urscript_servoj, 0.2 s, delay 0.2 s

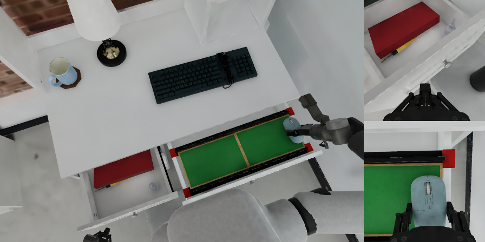R joints 59 111 -99 -114 87 31 -3, 238 -494 -15, 33 0 -94, 0 -100 0, 57. L joints -6 102 101 -114 -34 -44 19, 129 327 -39, 60 -47 -65, -63 -78 -2, 0. Camera 105 44 1028, 30 -11 -95, -34 -94 0
servoj([1.0378, 1.9383, -1.7360, -1.9890, 1.5205, 0.5388, -0.0600]) # right
rq_move(55) # right
servoj([-0.1058, 1.7763, 1.7708, -1.9924, -0.5913, -0.7720, 0.3353]) # left
rq_move(255) # left

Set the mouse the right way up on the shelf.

servoj([0.9966, 1.9361, -1.7047, -1.9888, 1.5310, 0.5241, -0.0603]) # right
rq_move(116) # right
servoj([-0.1020, 1.7199, 1.7821, -1.9552, -0.6395, -0.8002, 0.3467]) # left
